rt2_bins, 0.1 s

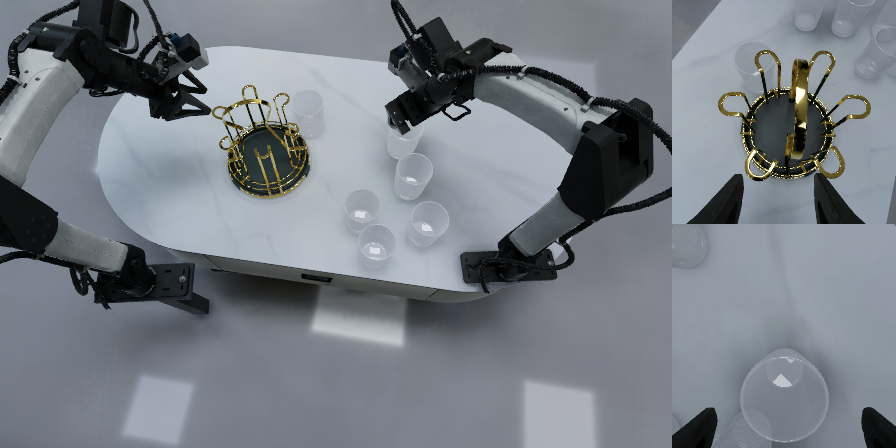R 315 -196 145, 34 21 -92, 54 -84 0, 94. L 294 215 242, 14 -69 -71, -97 -22 2, 47. Camera -196 -29 854, 35 0 -94, -4 -100 -2

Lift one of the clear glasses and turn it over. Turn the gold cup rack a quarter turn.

0 126 128 126 129 125 128 0 126 125 128 128 128 127 130
